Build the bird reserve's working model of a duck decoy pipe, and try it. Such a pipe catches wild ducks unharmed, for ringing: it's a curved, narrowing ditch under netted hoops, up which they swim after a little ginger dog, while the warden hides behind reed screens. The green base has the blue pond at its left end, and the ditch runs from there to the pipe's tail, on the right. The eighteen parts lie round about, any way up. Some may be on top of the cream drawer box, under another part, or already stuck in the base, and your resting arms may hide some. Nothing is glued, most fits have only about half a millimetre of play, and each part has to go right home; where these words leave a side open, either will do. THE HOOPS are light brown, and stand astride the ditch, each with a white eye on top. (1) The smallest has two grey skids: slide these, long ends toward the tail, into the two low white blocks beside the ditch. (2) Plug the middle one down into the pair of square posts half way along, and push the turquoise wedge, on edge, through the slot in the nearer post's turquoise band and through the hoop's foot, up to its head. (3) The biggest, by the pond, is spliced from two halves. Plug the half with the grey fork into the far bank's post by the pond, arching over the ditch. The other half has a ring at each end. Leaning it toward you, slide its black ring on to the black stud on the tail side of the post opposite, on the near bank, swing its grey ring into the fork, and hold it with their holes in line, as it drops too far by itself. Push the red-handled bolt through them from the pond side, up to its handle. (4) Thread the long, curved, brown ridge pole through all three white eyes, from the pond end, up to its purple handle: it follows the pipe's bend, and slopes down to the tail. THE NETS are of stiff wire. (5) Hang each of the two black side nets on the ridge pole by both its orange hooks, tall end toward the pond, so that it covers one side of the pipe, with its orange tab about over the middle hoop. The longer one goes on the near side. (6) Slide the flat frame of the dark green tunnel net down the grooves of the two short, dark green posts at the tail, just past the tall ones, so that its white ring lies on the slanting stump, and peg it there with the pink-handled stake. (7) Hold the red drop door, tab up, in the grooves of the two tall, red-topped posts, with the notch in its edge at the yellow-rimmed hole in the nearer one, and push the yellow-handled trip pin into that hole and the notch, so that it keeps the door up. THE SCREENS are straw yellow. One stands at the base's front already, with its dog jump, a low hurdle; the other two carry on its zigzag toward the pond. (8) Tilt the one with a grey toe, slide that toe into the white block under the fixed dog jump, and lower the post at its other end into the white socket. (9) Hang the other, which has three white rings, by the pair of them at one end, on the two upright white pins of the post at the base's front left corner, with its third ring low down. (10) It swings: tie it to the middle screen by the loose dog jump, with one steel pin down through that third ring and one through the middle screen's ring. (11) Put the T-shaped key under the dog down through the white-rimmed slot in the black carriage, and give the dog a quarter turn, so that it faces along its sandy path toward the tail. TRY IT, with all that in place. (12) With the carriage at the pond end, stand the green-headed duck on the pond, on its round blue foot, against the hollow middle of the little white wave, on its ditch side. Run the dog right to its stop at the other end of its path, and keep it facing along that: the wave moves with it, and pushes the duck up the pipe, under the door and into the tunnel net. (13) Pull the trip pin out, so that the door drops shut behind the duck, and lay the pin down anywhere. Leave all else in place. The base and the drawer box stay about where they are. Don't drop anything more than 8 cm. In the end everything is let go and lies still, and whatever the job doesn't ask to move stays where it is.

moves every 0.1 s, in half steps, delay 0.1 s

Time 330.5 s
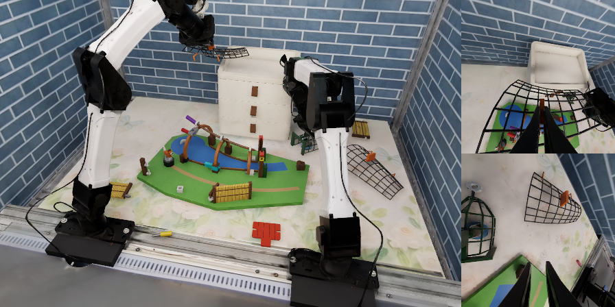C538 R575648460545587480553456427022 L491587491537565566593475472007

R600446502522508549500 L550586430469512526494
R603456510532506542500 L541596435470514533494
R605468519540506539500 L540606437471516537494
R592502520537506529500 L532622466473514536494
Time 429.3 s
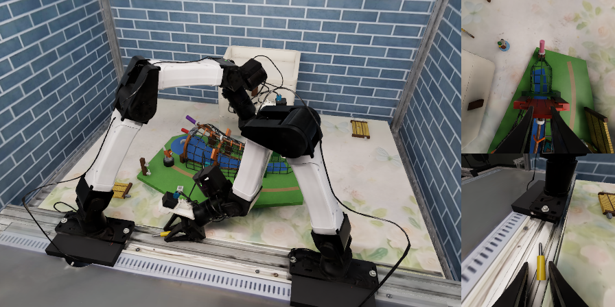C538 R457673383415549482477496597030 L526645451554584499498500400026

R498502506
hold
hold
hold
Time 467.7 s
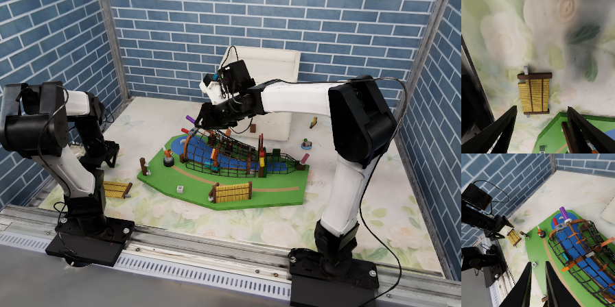C538 R476621438434560544571532563020 L403666434495600505516496599077

L492516477489496504500
L496512483492498503500
L498506488
L501502494
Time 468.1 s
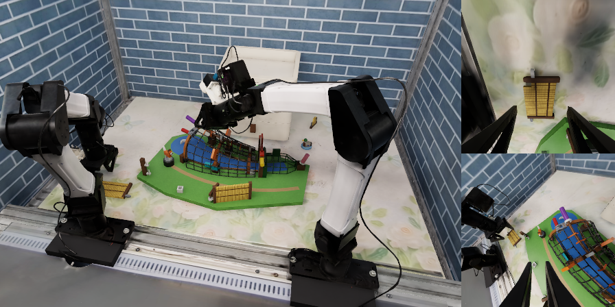C538 R476621438434560544571532563020 L402668431493600501514500599077

hold
hold
hold
L501510503500500500500
L500522509504500500500
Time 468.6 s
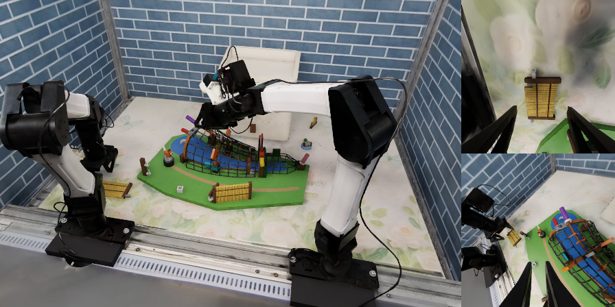C538 R476621438434560544571532563020 L402669431493600501514500599077

L500530511
L501530513506498501500
L499522517506498501500
L500518515
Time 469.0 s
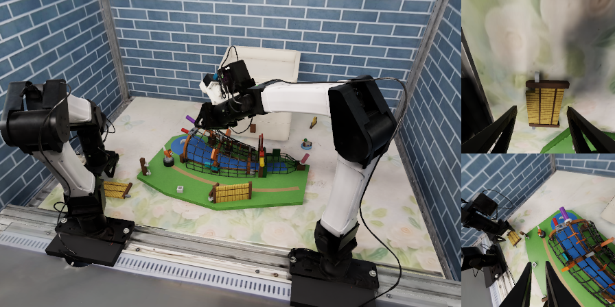C538 R476621438434560544571532563020 L402673430493600499513501599077

L500514511504500500500
L500514504502500501500
L501514503
L501512503500500500500
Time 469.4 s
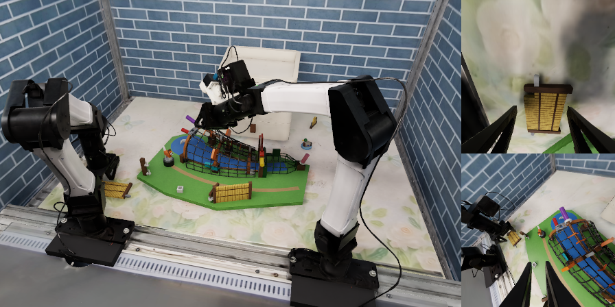C538 R476621438434560544571532563020 L402676430493600499512502599077

L499508506
L499504508
L500500511
L500500509
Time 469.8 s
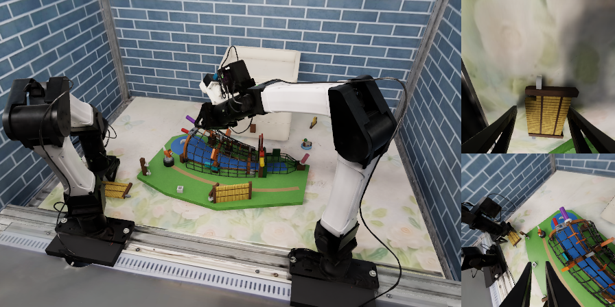C538 R476621438434560544571532563020 L402677429493600498512503599077

L500500509
L499500508
L499500506
L500500504
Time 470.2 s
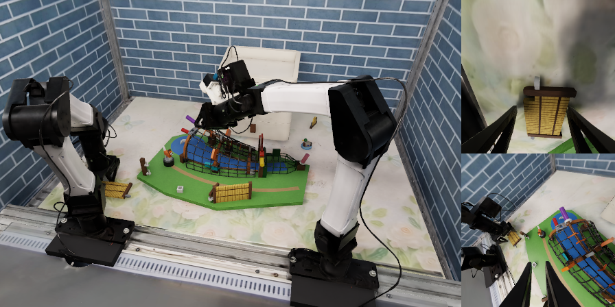C538 R476621438434560544571532563020 L402677430493600499512502599077

hold
hold
hold
hold
L500500500500500500460
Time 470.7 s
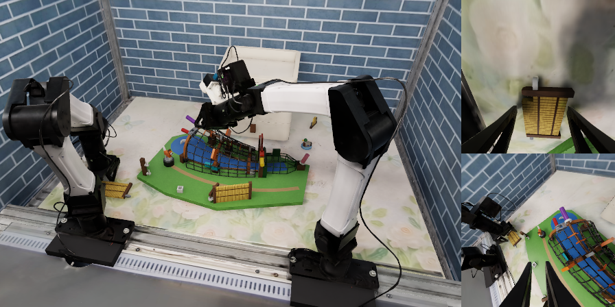C538 R476621438434560544571532563020 L402677430493600499512501599077

L500500500500500500460
L500500500500500500460
L500500500500500500460
L500500500500500500460
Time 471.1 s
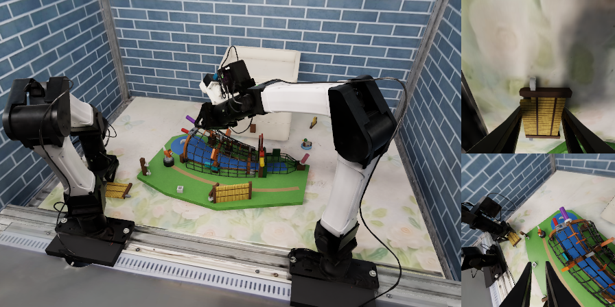C538 R476621438434560544571532563020 L402677430493600499512501599059

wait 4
R492502503502500501506 L503484488496500498490
R483504508504500502506 L503470477490500498490
R481510509 L507440490495504496490
R481510509502500501500 L508412512504508495490
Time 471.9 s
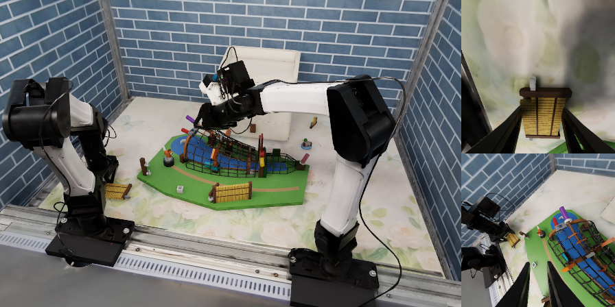C538 R476623439434561544571532562025 L402675428493600496512505599059

R485504504 L520398550522518494490
R487496501 L533398571534528491490
R487492499 L551412579542540488490
R490490498 L561420585548544486490
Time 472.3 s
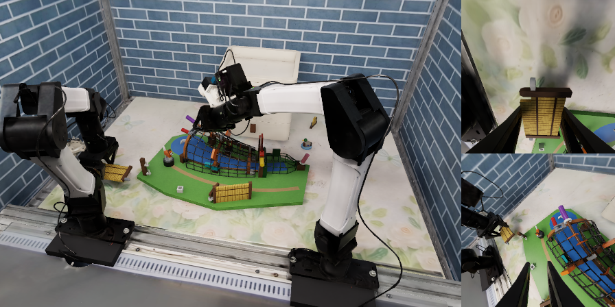C538 R475624440435562544572532562025 L404661437494599510520491598059

R490492498 L577422594557552483490
R490494498 L590416609568560484490
R490494498 L604410613575564482490
R494496499 L613404612580566482490
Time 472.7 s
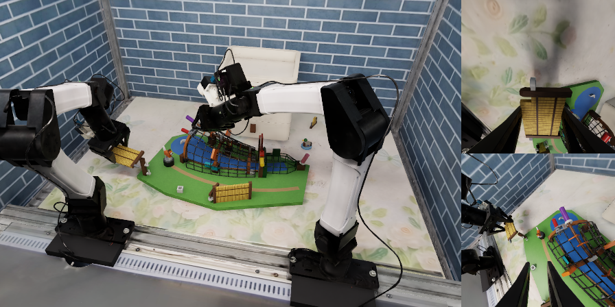C538 R474624440434561545571532562025 L417651450507593535546466582059

L618398599582566481490
L623392588585568480490
L626392572588568479490
L629394558589568480490
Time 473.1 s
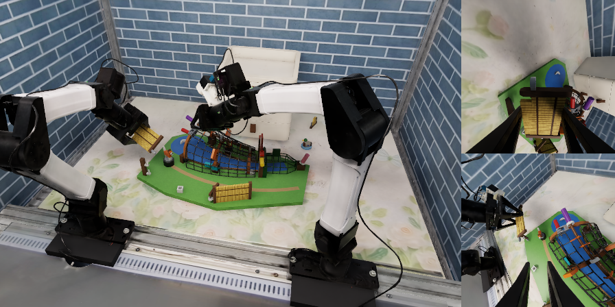C538 R473623440434560545571532563025 L435640461529576558563439548059

L626408541588564479490
L621418526585562480490
L606430507576556481490
L596432494572552481490
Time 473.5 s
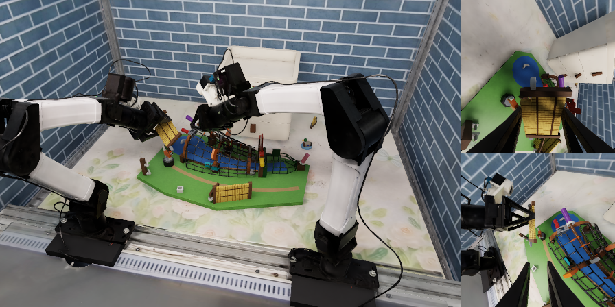C538 R473623440434560545571532563025 L452637462552555565567426509059

L576430491560542482490
L560426491550532485490
L539426500539522486490
L527434503532514488490
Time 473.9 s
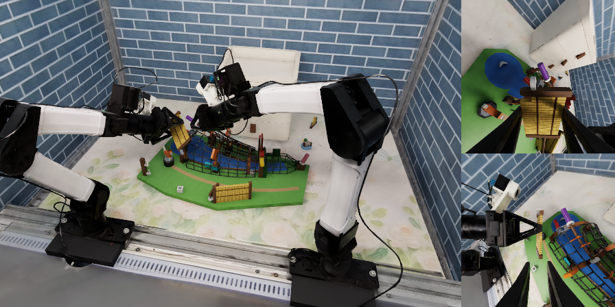C538 R473623440434560545571532563025 L461634459564543564564424487059

L517446505524510489490
L514454504522510490490
L514456502521510492490
L513458501519508491490
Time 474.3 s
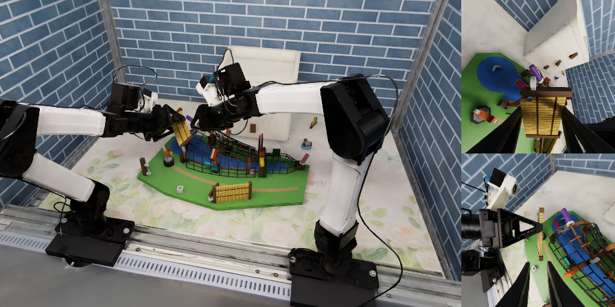C538 R473623440434560545571532563025 L462632459566540564563424483059

L510462502517506492490
L507470503513504495490
L506484502508502497490
L502494501
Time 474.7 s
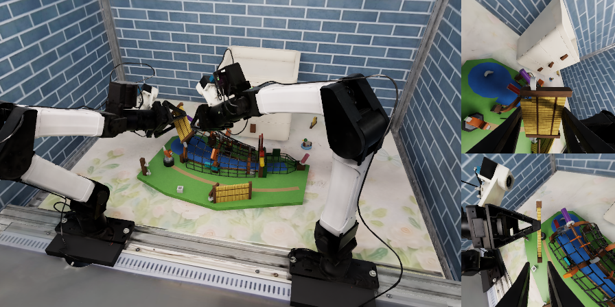C538 R473623440434560545571532563025 L463627459568533565560423476059

hold
hold
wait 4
R492506508
R483512514
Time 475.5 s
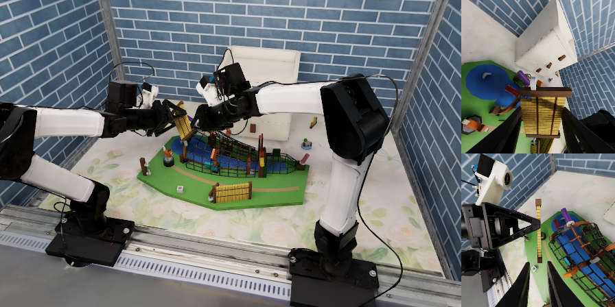C538 R473623440434560545571532563025 L463627459569532565559423475059

R484512513
R484512513
R483508510502498501500
R479504513
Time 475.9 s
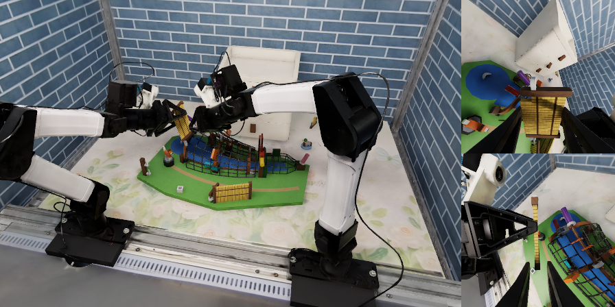C538 R472626442435561544572532562025 L463627459569532565559423475059

R483502510
R484504506502498501500
R484502506
R482504507503498499500
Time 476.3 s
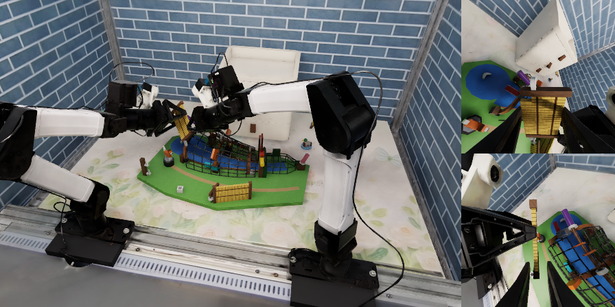C538 R470627444435561544572532562025 L463627459569532565559423475059

R482508507
R485506504
R491504500
R494498499
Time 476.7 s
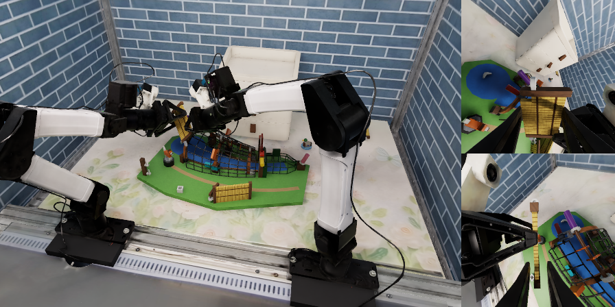C538 R468629445435562544572531562025 L463627459569533565560423476059

R494496499
R494496499
R494496499
R494498499
hold
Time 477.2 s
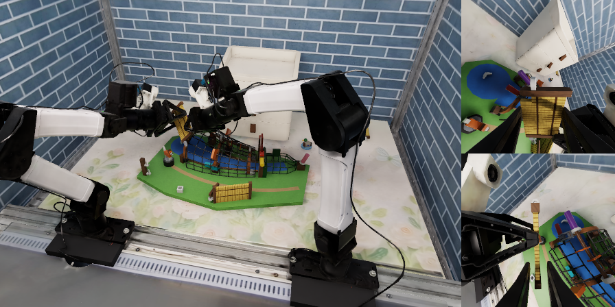C538 R468628445435561544571531563026 L463627459568533565560423476059

hold
hold
hold
R501500498500500500475
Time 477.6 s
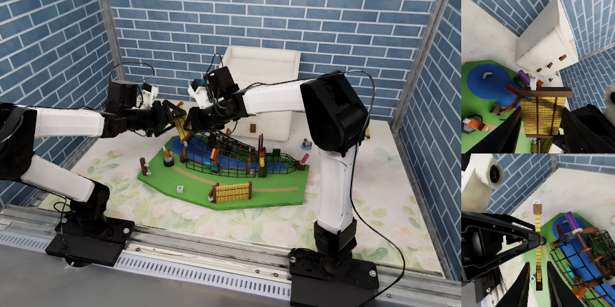C538 R467628445434561544571531563026 L463627459568533565560423476059

R501500498500500500475
R501500498498500499490
R501500498498500499494
R501500498498500499494
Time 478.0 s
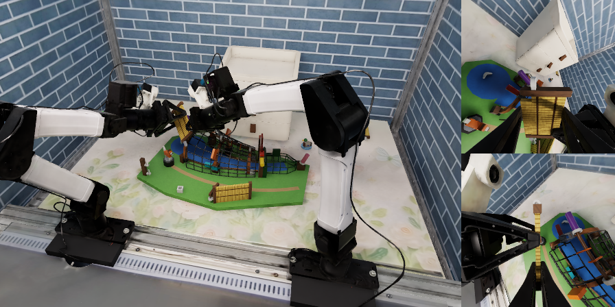C538 R467628445435561544571531563008 L463627459568533565560423476059

R500500500500500500494
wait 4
L502500501500502500517
L502500501500502500517
L500500500500502500516
hold
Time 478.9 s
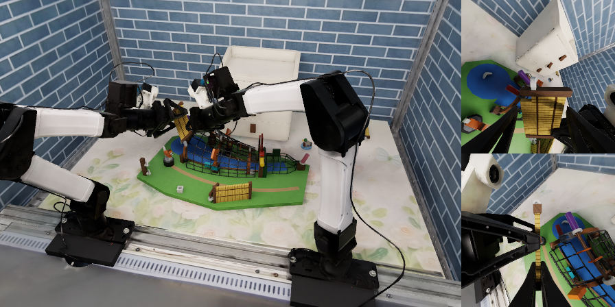C538 R467628445435561544571531563008 L463627459568533565560423476074

hold
hold
L491504485495502502500
L481508472492504503500
L463510454488504508500
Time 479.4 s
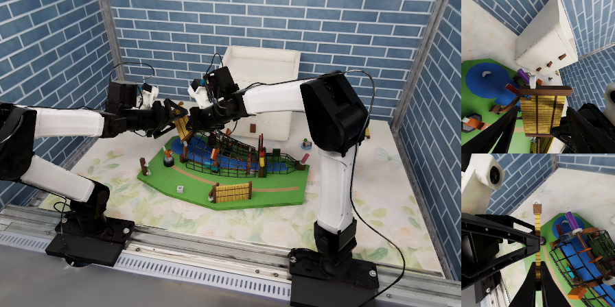C538 R467628445435561544571531563008 L463627458569533564559423476075

L448512443486504512500
R506504487502496494494 L450544424477510523500
R510510476507492490494 L461574409468518534500
R525492448514490488494 L472602390457528544500
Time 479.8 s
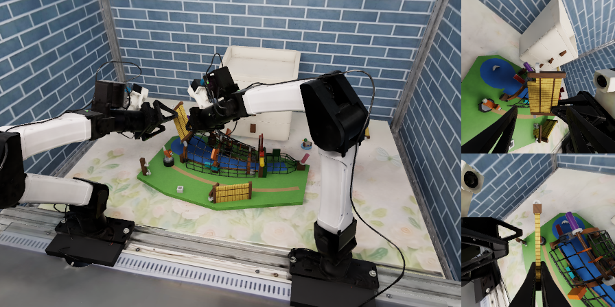C538 R467629445435561544571529564008 L456628449568541561564426478075

R542476422521488487494 L475606376451536548500
R535428430532484488494 L470592363451540548500
R517382455542478488494 L467576355451544547500
R506378485548466475494 L466554361457542540500
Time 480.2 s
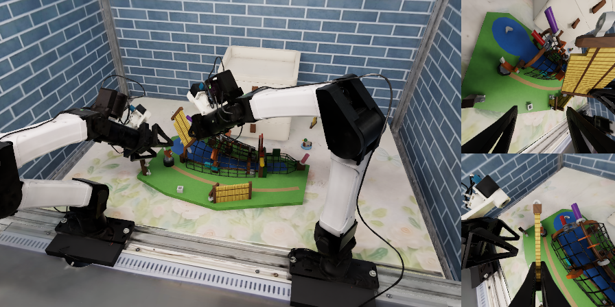C538 R470625435435561545567519571008 L453643434565565541575436482075

R508394501549458458494 L465540369461540535500
R528460506534450441494 L470520404473530523500
R546530505518446427494 L477506431482522516500
R564614493494444419494 L485500459489512510500
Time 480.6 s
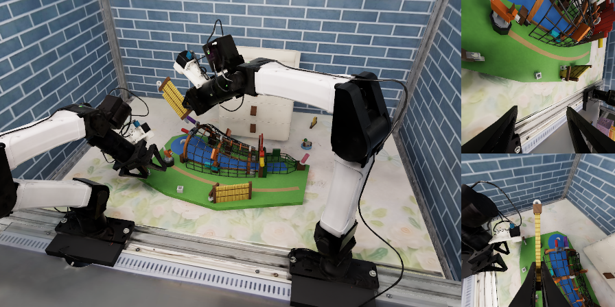C538 R469604437434557548552490585008 L449650418559579517581445478075

R578656481477442416494 L491494474493506506500
R562654457467442431494 L496492485
R538636442462446447494 L495492491
R500610426468454464494 L496490494
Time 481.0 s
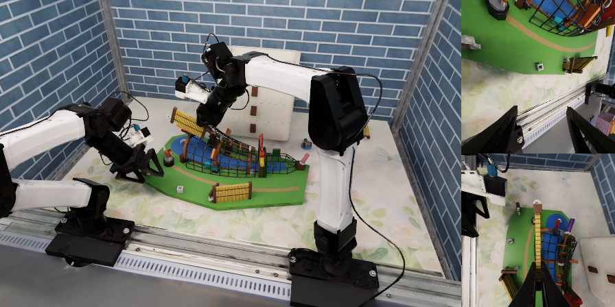C538 R478626438454585526522483596008 L448650414557581513581446477075

R474592419473464477494 L496490494
R463568419480474487494 L498492495
R465556424483482493494 L497498497
R482554442486490496494 L497500497
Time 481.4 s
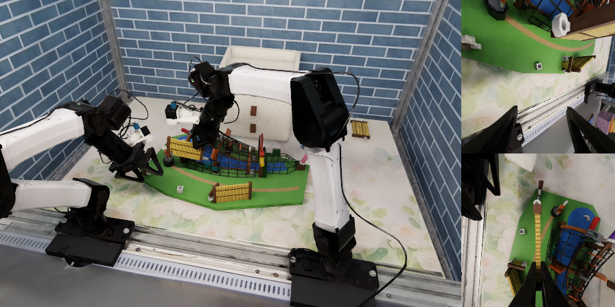C538 R473636429459590513505488599008 L448649414557581512581446476075

R490554457487494499494
R502554470489498500494
R507552479490500502494
R519558482490500502494
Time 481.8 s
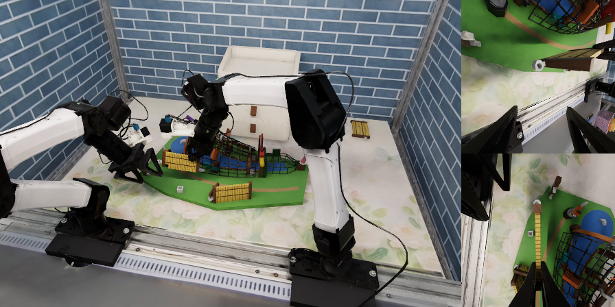C538 R472643425460591510502489599008 L448649413557582511581447477075

R525560483492500503494
R532556481491500500494
R534548482491502500494
R525522487492500503494
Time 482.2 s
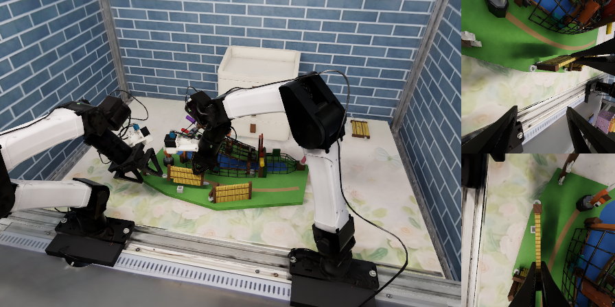C538 R475654423463593508502492600008 L447649413556582512582447477075

R517506490494500504494
R509494489496500505494
R510494487494498504494
R512494483492500503494
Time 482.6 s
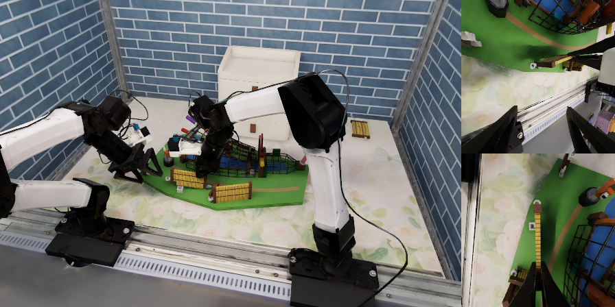C538 R476655424462592508502492600008 L447649413556582512582447477075

R513496484492500503494
R513494484493500501494
R509494489
R506496492
